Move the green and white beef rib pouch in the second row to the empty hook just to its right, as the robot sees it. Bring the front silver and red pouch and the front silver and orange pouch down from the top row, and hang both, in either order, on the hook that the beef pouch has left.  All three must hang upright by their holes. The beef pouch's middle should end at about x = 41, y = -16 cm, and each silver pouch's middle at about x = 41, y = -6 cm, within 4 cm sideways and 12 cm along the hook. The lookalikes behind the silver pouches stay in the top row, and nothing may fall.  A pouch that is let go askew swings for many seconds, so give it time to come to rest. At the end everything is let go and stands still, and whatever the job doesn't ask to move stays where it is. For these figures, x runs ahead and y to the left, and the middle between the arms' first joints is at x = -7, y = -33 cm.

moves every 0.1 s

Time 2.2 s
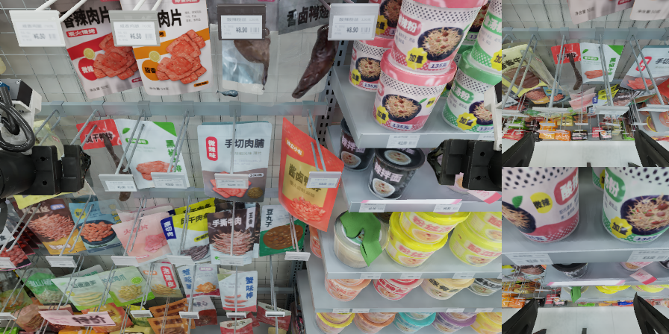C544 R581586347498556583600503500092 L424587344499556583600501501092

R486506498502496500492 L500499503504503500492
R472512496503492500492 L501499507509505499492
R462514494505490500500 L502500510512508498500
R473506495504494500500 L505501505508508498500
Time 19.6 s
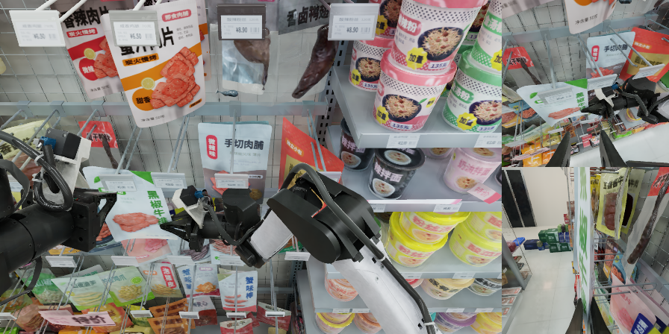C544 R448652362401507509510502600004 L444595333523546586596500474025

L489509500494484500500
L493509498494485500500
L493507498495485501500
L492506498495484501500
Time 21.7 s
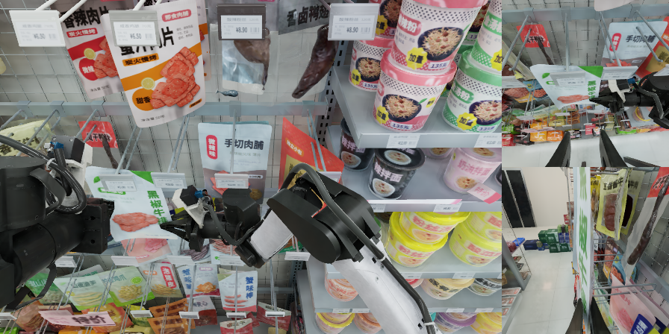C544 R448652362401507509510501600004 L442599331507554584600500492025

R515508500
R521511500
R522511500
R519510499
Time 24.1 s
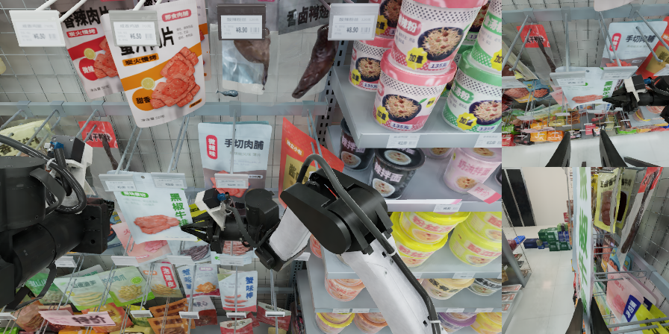C544 R459654362401507510510501600004 L442599331507554584600501492025

R521497499
R518497500
R517497500
R515498497
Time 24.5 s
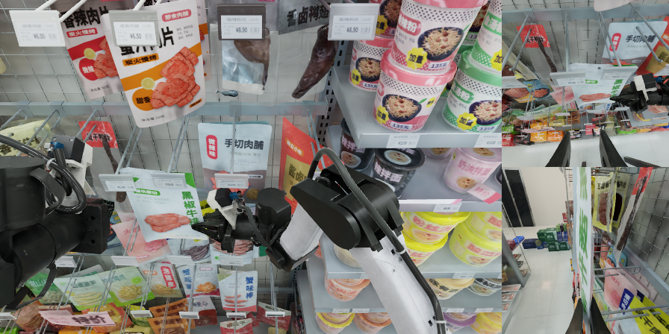C544 R466653362401507511511501599004 L443599331507554584600501492025

R516499496
R511499498
R509499498
R508499498
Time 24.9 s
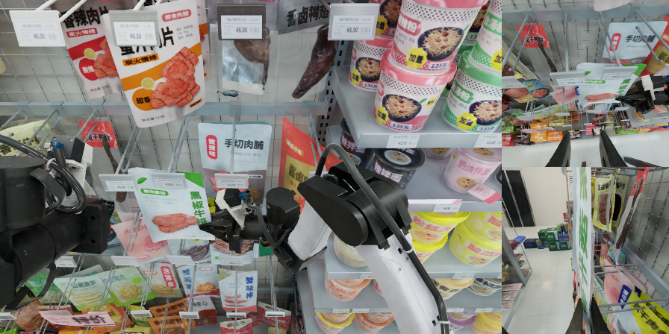C544 R470652361401507510511501599004 L443599331507554584600500492025

R508499499
R508499501
R505500500
R504500502
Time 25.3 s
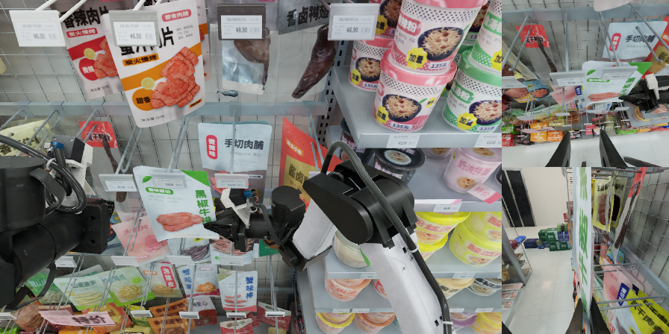C544 R473651362401507510510501599004 L443599331507554584600500492025

R503499504
R502499504
R501499503
R500499502
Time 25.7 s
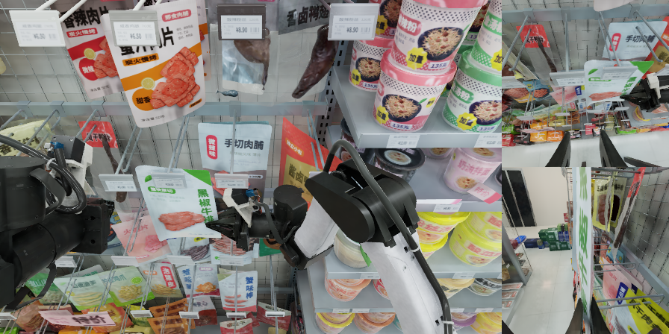C544 R474651362401507510510501599004 L443599331507554584600500492025

R499499502
R499499502
R499499502
R499499502
R499499502
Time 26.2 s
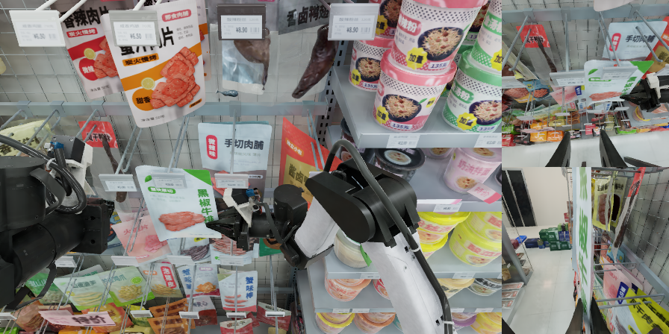C544 R474651362401507510510501600004 L443599331507554584600500492025

R499499502
R499499502
R498499501
R499499501
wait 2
R498499502
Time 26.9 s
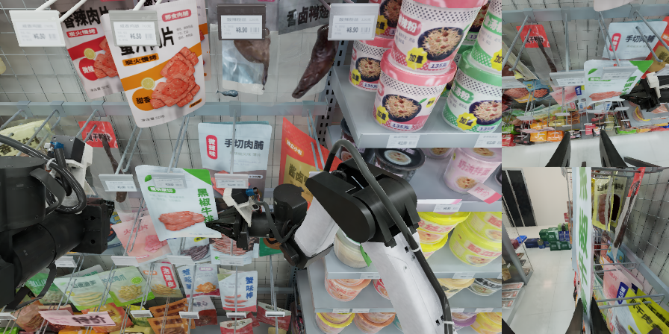C544 R474651362401507510510501600004 L443599331507554584600500492025

R498499504
R497499505
R497499505
R498500507
